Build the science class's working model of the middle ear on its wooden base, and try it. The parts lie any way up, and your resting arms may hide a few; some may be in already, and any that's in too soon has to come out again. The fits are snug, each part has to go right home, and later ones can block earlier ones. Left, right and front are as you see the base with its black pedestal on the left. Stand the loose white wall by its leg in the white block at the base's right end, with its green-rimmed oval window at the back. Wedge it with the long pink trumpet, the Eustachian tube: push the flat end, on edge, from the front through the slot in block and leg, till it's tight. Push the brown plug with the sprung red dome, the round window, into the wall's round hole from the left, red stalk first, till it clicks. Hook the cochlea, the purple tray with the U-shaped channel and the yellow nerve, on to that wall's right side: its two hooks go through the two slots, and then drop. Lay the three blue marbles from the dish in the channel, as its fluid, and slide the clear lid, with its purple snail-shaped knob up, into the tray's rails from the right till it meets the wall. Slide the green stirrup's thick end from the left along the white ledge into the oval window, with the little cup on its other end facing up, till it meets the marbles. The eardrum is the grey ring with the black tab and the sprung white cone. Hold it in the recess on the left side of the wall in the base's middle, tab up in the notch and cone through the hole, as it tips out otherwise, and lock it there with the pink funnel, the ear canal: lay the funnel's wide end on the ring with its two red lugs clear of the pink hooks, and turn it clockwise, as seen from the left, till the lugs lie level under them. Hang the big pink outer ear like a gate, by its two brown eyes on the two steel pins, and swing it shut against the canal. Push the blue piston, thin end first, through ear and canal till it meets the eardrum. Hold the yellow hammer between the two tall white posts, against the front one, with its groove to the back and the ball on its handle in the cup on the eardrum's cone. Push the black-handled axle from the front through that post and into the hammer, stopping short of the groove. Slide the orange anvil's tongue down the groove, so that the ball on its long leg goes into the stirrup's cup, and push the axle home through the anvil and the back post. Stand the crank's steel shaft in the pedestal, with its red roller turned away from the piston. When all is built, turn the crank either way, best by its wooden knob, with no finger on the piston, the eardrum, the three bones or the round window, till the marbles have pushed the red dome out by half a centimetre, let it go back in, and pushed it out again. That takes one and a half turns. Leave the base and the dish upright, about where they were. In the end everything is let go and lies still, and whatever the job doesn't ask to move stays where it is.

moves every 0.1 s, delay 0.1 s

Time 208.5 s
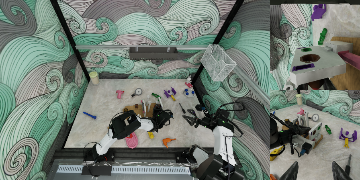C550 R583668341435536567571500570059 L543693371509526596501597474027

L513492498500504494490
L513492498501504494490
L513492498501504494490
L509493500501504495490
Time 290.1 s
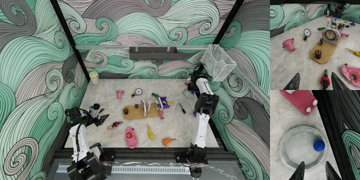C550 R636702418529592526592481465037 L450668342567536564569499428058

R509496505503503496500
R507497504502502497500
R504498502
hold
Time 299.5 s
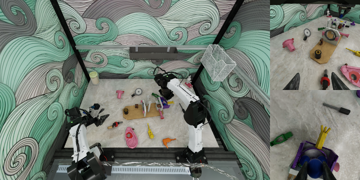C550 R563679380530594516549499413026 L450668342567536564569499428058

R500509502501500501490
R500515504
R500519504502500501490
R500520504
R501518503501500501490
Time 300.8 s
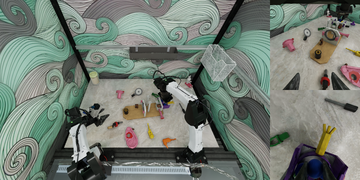C550 R563688380530594517549500413026 L450668342567536564569499428058

R500506500
R501506499
R500505499
R500503500
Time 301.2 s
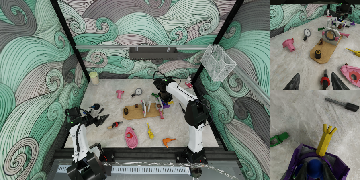C550 R563689380530594517549500413026 L450668342567536564569499428058

hold
hold
hold
R500501500500500500514
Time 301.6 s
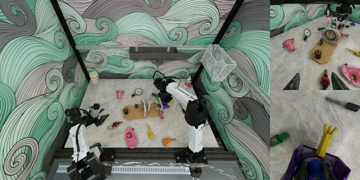C550 R563689380530594517549500413026 L450668342567536564569499428058

R500501499500500500508
R500501499500500500506
hold
hold
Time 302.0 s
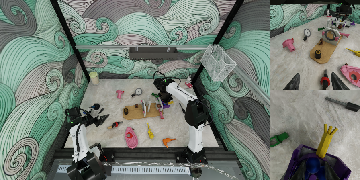C550 R563690380530594517549500413034 L450668342567536564569499428058

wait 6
R500496500
R499492500
R500489500
R500485500
R500482499499500500500
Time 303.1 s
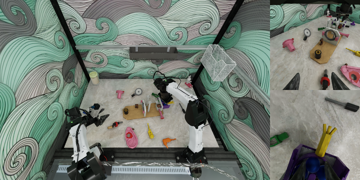C550 R563688380530594517549500413034 L450668342567536564569499428058

R501480497
R501475498
R500472498
R512482502500491500500
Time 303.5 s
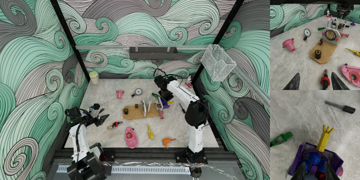C550 R562680381528594519549503413034 L450668342567536564569499428058

R524499504501483499500
R537513498498480498500
R539511500500480499500
R535507502502480500500
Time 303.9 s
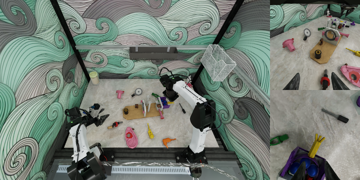C550 R572681378527594519559500419034 L450668342567536564569499428058

R524505504502483500500
R524506502501484500500
R526509500500485501500
R533512494499485501500
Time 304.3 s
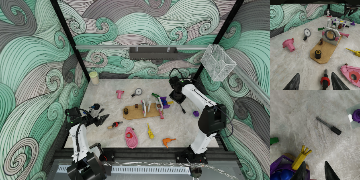C550 R584684375524595522571498429034 L450668342567536564569499428058

R526508497500488501500
R525506499501487501500
R526508499501487501500
R532511495499486501500
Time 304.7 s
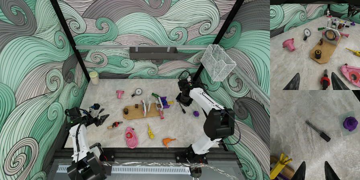C550 R595686371521595522577497436034 L450668342567536564569499428058

R526508498500489501500
R525508499501488501500
R527509499501487502500
R532511496500486502500
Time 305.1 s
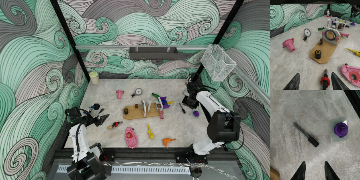C550 R605689367519596521581497441034 L450668342567536564569499428058

R526507499500489501500
R524507501501488501500
R522507501502488502500
R523508501502489502500
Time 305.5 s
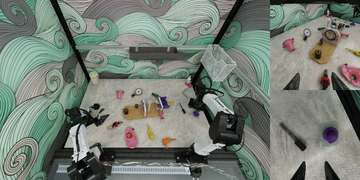C550 R616692363515597520586497449034 L450668342567536564569499428058

R523506501502491502500
R514504505503492501500
R510504505503492501500
R508505504502494502500
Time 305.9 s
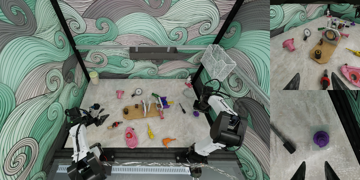C550 R623694362514597521588497453034 L450668342567536564569499428058

R509505504502495502500
R509504505502496501500
R508505505502496501500
R507506504501496502500
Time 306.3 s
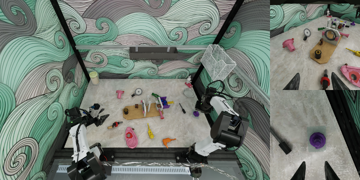C550 R626694361513597522590498456034 L450668342567536564569499428058

R507507504501497502500
R506507504501497502500
R503507505501498502500
R501507506
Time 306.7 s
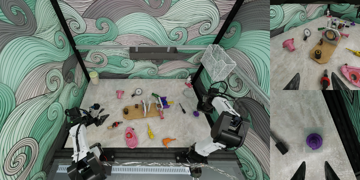C550 R628694360513597523590498457034 L450668342567536564569499428058

R499507506
R499507506
R499507506
R499507506
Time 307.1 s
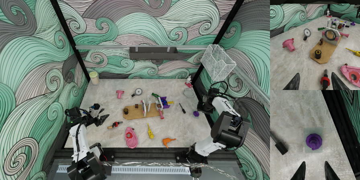C550 R628694360512596523591499458034 L450668342567536564569499428058

R500507505
R500506503
R500503502
hold
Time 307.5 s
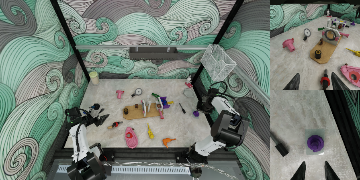C550 R628696361511597523591500458034 L450668342567536564569499428058

hold
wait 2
R502508505
R503516509501500499500
R503514509
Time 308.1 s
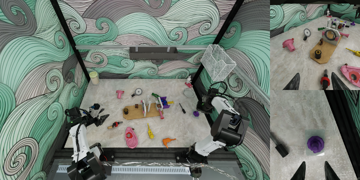C550 R628697362510597524591500458034 L450668342567536564569499428058

R501516506
R501514505
R500516504500500499500
R500512503
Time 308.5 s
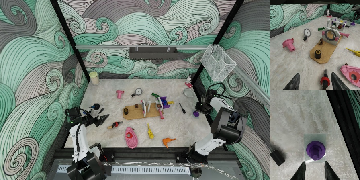C550 R629703364511597524591500458034 L450668342567536564569499428058

R500510503
R500508502
R500510501
R500511501
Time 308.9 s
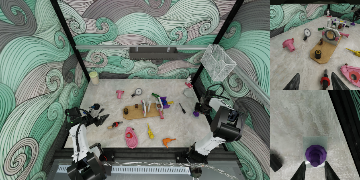C550 R630705365511596524591500458034 L450668342567536564569499428058

R500511501
R500510501
R500507500
R500504500
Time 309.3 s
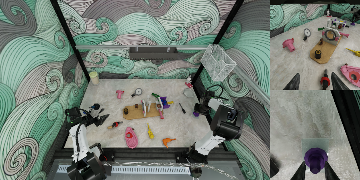C550 R630708365511597524591500458034 L450668342567536564569499428058

R500502500
R499502499
R499502499
R499502499
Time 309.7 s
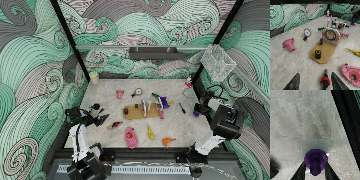C550 R630708365511596524591500458034 L450668342567536564569499428058

R499502499
R499502499
R499501499
hold
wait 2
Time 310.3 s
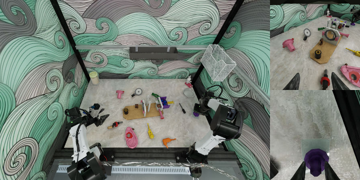C550 R629709365511597524591500458034 L450668342567536564569499428058

hold
R500500500499500500466
R500500500499500500466
R500500500499500500484
R500500500499500500484
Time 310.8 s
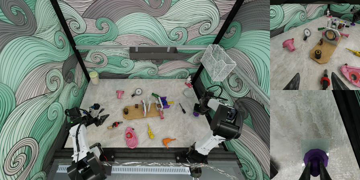C550 R630709365511597524591500458017 L450668342567536564569499428058

R500500500499500500484
hold
hold
hold
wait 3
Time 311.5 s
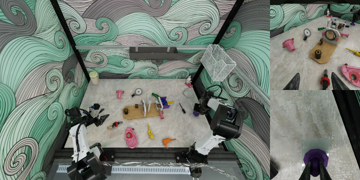C550 R630709365511597523591500458017 L450668342567536564569499428058

R499491498
R499482497
R499474498
R501466502
R489464511503495500490
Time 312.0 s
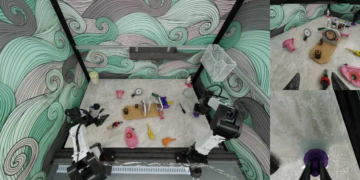C550 R629706364510598519591499458017 L450668342567536564569499428058

R477464517503491500490
R477472514503491500490
R474474514504490501490
R472476514503490501490
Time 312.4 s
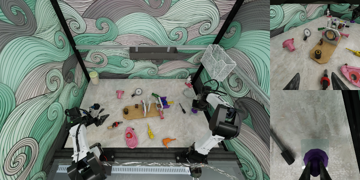C550 R622700369508598519594499467017 L450668342567536564569499428058

R469472519504488501490
R464470522505487501490
R462473520504486501490
R463478516503487502490
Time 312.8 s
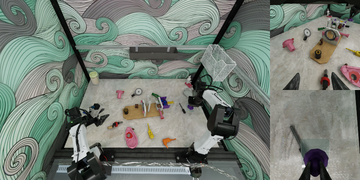C550 R612693375506597522598499479017 L450668342567536564569499428058

R462479514502486502490
R461479512502486502490
R460478512503486502490
R459477509503486502490
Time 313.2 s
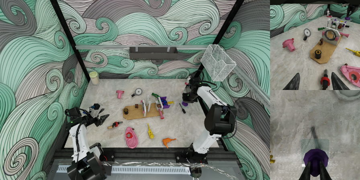C550 R599688379502597523600499493017 L450668342567536564569499428058

R459477508503486503490
R461479506502487503490
R466481504502488503490
R472484502502490503490
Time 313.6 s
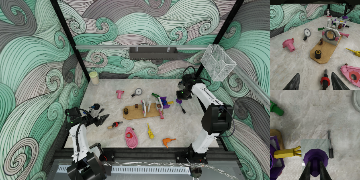C550 R586683381498597524600500506017 L450668342567536564569499428058

R477485500502492502490
R482487501502494502490
R485491502502495502490
R488495502502497502490
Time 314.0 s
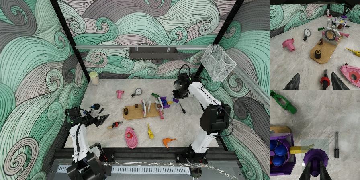C550 R581681381497597523599500512017 L450668342567536564569499428058

R489497502502497502490
R491496502503498502490
R492497502503499502490
R492498502503499502490
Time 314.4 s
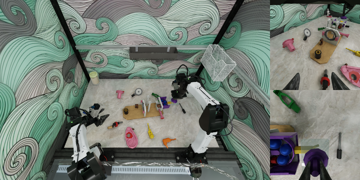C550 R578681381496597522599500515017 L450668342567536564569499428058

R494498502503500502490
R494498502503500502490
R494498502503500502490
R495498503503500502490
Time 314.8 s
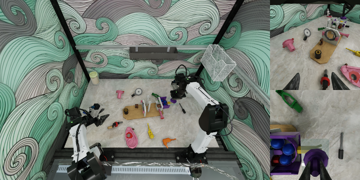C550 R576682380496597522599501516017 L450668342567536564569499428058

R496497503503500502490
R497497503503500502490
R498497503503500502490
R498497503503500502490
R497497503503500502490
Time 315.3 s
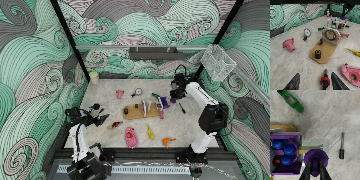C550 R576682380496597522599501516017 L450668342567536564569499428058

R498497503503500502490
R499497502503500502490
R499496501
R499495500
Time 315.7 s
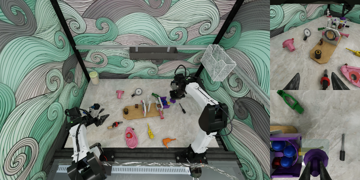C550 R575683381495597523599501516017 L450668342567536564569499428058

R500493500
R500493500
R500494500
R500496500
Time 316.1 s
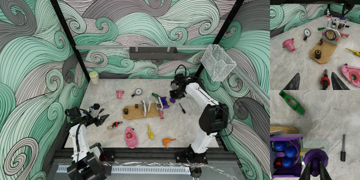C550 R575681381494597525599502516017 L450668342567536564569499428058

hold
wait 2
R498500500
R496500499
R495500499
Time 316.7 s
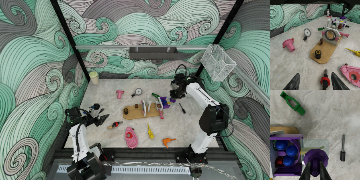C550 R575681381494597525599502516017 L450668342567536564569499428058

R494500499
R494501499
R495503499
R494503499
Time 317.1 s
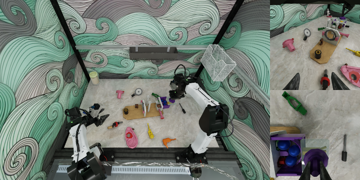C550 R573681381494597525599503516017 L450668342567536564569499428058

R493503499
R492502499
R492502499
R493501499
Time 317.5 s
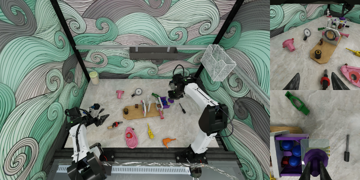C550 R571681380493597525599503516017 L450668342567536564569499428058

R493501499
R495501500
R498501500
hold
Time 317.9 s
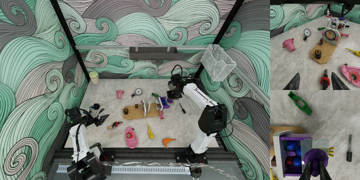C550 R569681380493597525599503516017 L450668342567536564569499428058

hold
hold
hold
hold
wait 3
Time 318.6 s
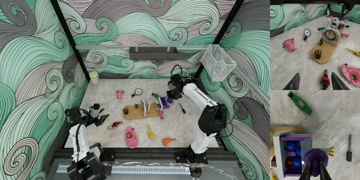C550 R569681380494597525599503516017 L450668342567536564569499428058

hold
R493501500
R486501498
R487501499
R487500499
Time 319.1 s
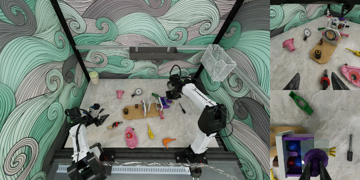C550 R566681379494596526599502517017 L450668342567536564569499428058

R490500500
R489500500
R491500500
R491501500
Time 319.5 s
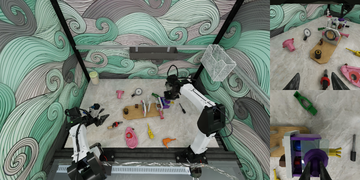C550 R564681379495596526599501516017 L450668342567536564569499428058

R490501500
R488501500499500502490
R487501500
R488501500
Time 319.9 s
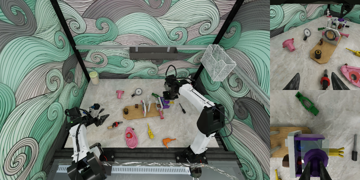C550 R562681379496596527599500515017 L450668342567536564569499428058

R490501500
R492501501
R494501501
R494501501
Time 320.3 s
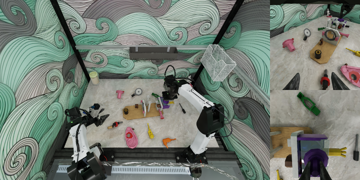C550 R560681378495596527599500515017 L450668342567536564569499428058

R494501501
R494501501
R495501501
R497500501
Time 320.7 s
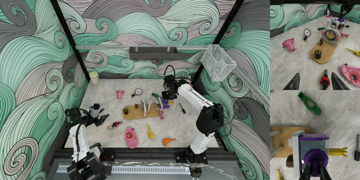C550 R559681379494596526599502515017 L450668342567536564569499428058

hold
hold
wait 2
R499500501500500501528
R500500501500500501528
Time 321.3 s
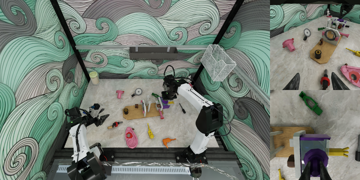C550 R559681379494596526599502515022 L450668342567536564569499428058

R500500500500500500522
R504503499
R505504499
R505504499
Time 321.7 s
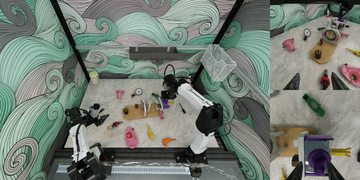C550 R558680379491596526599504516044 L450668342567536564569499428058

R504504499
R504504499
R503504499
R503504498
R502503498
R501503499
hold
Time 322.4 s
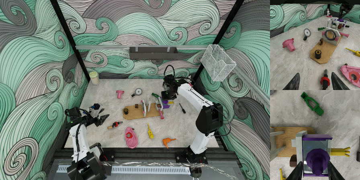C550 R559681379493596526599503516044 L450668342567536564569499428058

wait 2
R501491496
R502482492499500500500
R502470490
R501458491
R499465503502492500500
